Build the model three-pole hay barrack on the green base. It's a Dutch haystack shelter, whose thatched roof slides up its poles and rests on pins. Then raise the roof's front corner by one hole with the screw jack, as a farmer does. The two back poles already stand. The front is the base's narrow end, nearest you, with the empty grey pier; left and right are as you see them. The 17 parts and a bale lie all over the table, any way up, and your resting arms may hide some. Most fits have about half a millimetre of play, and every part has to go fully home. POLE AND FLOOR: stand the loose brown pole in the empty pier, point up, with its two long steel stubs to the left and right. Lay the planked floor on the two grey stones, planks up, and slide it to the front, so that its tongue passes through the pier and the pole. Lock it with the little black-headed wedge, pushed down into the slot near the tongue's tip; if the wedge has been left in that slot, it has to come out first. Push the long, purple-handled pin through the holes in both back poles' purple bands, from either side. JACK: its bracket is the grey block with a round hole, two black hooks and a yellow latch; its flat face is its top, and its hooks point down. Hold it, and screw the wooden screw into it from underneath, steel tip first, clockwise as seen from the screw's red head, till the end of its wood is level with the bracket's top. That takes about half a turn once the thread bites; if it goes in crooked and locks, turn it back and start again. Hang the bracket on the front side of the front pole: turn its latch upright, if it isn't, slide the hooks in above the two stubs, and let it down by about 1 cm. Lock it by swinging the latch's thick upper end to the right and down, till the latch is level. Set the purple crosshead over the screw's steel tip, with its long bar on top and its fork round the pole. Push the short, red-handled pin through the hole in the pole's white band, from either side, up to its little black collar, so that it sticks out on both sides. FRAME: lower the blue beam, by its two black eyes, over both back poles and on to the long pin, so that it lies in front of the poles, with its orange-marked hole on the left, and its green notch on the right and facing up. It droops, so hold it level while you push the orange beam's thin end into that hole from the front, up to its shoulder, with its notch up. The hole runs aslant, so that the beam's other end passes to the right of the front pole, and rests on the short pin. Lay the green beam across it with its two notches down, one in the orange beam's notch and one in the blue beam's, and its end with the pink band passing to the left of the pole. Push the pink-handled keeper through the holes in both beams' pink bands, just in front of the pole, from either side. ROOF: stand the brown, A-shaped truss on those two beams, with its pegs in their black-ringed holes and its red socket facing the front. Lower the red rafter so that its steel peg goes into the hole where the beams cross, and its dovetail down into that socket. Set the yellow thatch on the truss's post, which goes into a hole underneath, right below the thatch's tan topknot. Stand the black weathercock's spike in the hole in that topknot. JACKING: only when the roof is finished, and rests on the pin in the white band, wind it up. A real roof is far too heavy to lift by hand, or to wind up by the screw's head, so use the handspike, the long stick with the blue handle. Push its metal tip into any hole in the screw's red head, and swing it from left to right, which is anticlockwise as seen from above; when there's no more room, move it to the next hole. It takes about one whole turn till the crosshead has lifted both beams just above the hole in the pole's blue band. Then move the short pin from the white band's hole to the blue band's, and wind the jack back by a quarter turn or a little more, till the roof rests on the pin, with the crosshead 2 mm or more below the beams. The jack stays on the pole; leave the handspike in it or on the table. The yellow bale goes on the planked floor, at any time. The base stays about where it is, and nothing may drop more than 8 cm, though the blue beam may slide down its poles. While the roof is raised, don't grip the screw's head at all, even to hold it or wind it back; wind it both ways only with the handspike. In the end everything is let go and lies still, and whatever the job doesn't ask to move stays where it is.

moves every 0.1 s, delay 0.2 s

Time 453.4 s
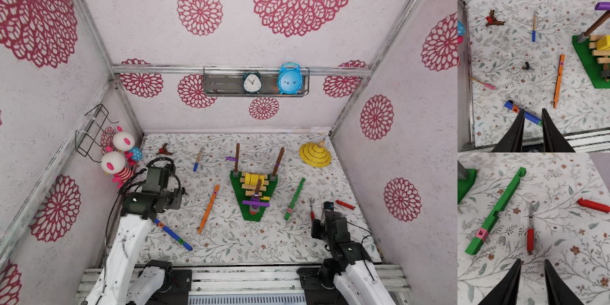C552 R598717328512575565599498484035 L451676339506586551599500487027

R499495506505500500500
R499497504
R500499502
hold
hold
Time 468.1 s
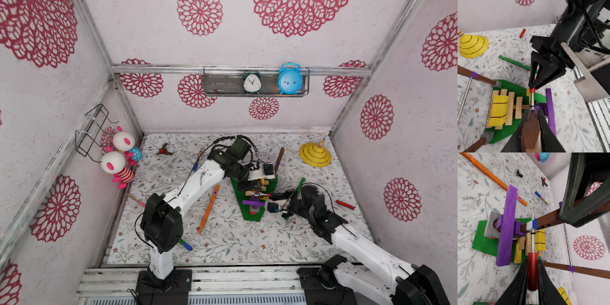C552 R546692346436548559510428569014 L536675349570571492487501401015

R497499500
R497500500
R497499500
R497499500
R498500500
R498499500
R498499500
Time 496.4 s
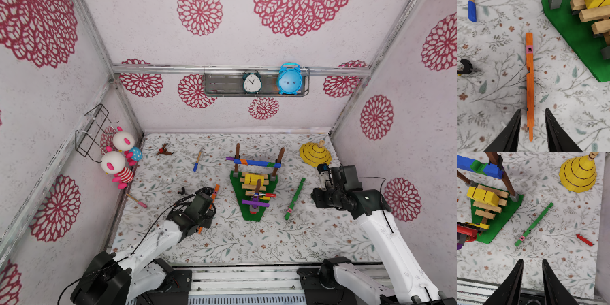C552 R586679340493586550599500514029 L479711336518585550595499467037

hold
hold
hold
hold
hold
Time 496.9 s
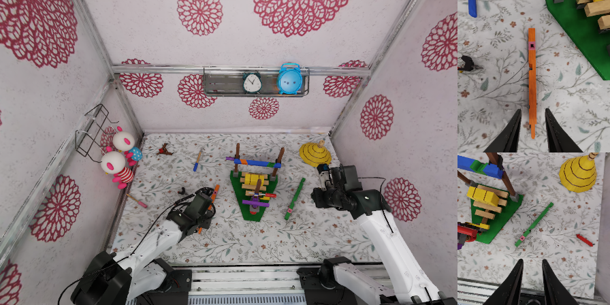C552 R586679340493586550599500514029 L478712336516586549595501468037

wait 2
L508506514503500497500
L515513526505501495500
L513521526504501496500
L509523519502501497500
L507516511502501497500
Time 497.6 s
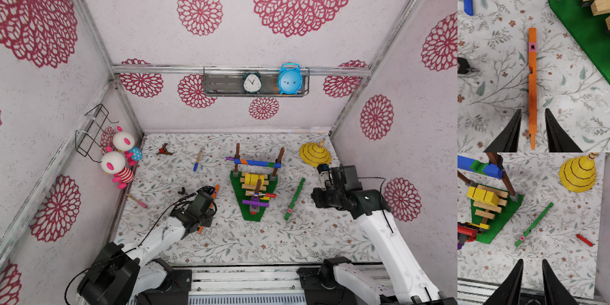C552 R586679340493586550599500514029 L479716339515586549595501469037

L506511507502501497500
L505509503501502497500
L502510500499501499500
L501509498
L501507497
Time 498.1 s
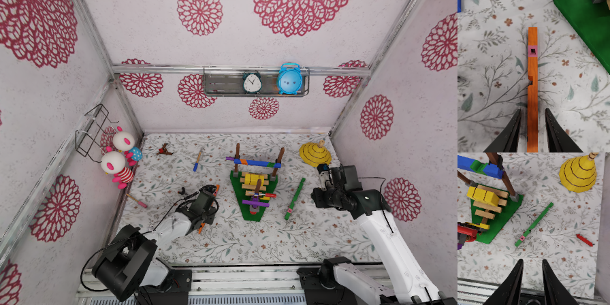C552 R586679340493586550599500514029 L480722343516585550595500470037

L502504498
L502503498
L502503498
L501503498
L501503497
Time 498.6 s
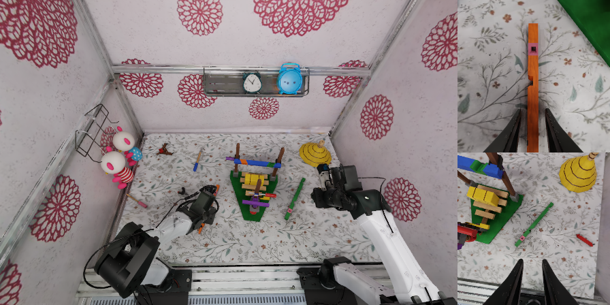C552 R586679340493586550599500514029 L480723344515586549595501470037

L501503497
L501502499
hold
hold
hold
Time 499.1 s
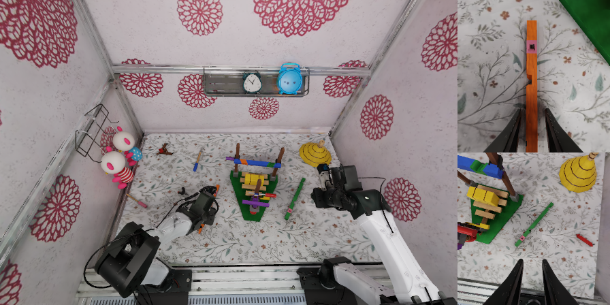C552 R586679340493586550599500514029 L480724343516586548595500469037

L500499500500500500463
L500499500500500500463
L500499500500500500484
L499499500500500500484
L499499500500500500484
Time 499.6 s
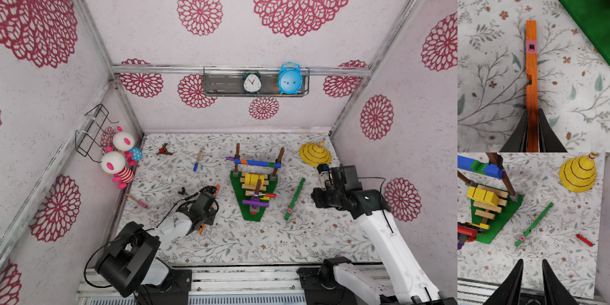C552 R586679340493586550599500514029 L480724343517586548595499469017

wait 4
R483491506499487502500
R465482512499475504500
R448469523500466505500
R439463528502463507500
R435464527503462507500
R433465525504462508500
R430469521504460507500
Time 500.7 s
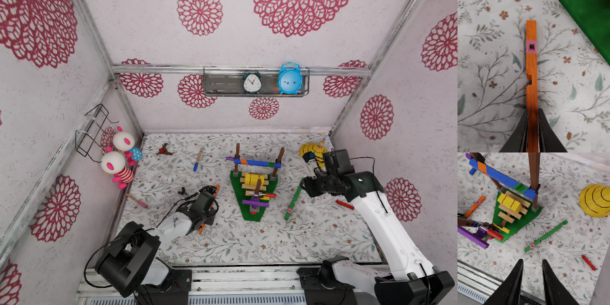C552 R572670349476585547590503543029 L480724343517586548595499469017

R429471519505459507500
R431480518508456503500
R434487518511453499500
R453511529511457492500
R472531540510462487500
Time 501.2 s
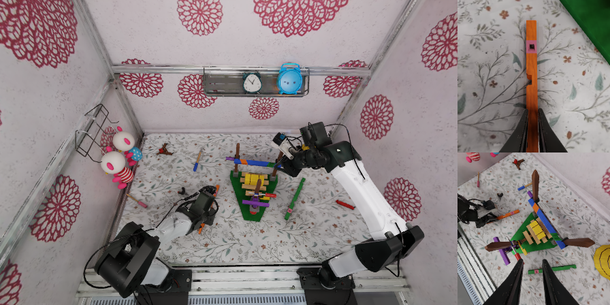C552 R545658361450579536559501581029 L480724343516586548595499469017

R492547540505470486500
R503550536502476488500
R508537525501483492500
R507523516502487495500
R504512509501490498500
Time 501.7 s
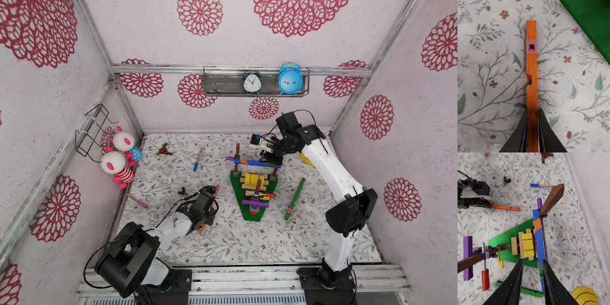C552 R536671377450583523522487597029 L480724343516586548595499469017

R502509507500493499500
R502509505498496500500 L507482502501503497490
R502509501497498500500 L514465504502506494490
R502507499496499500500 L520453524507506489490
R501506499496499501500 L522449544511506485490
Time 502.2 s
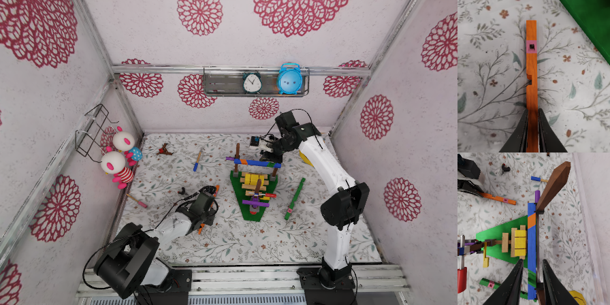C552 R538675381451584522513482598029 L480722342517586548595499468017

R501506499496499501500 L515460556512505484490
R501506499497499501500 L512468560513505484490
R501505499497499501500 L514470561517507485490
R500503498 L517464563521509484490
R499502498 L517456562526512486490
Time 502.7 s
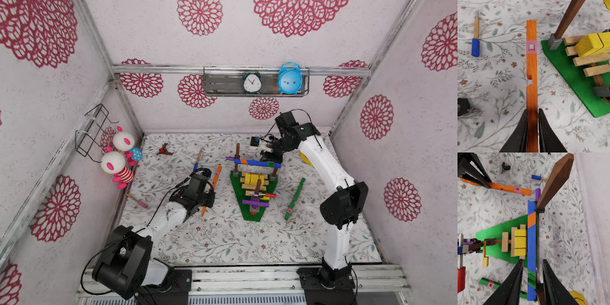C552 R538676381451585520513484598029 L483707359531575558593487467017

L515451562530514488490
L512450554533517493490
L510450547535520498490
L510447535537522503490
L512444527539523507490
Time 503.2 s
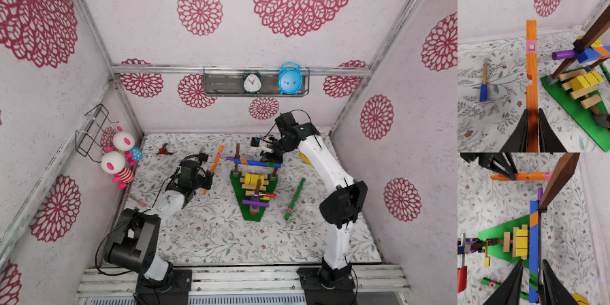C552 R538677381450585518512486598029 L483696379546554571588485454017

L513442518540523509490
L513442514540522511490
L511444509541520513490
L510444506541519514490
L508445502542518514490
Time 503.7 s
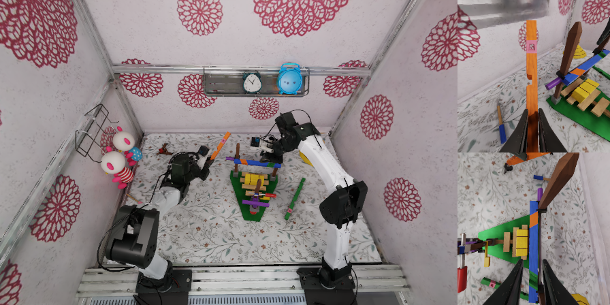C552 R538677381450585518512486598029 L484680387559530575574515435017

L506444500543517515490
L505444497543515515490
L505445494544514516490
L505446490544513516490
L504447488544512516490
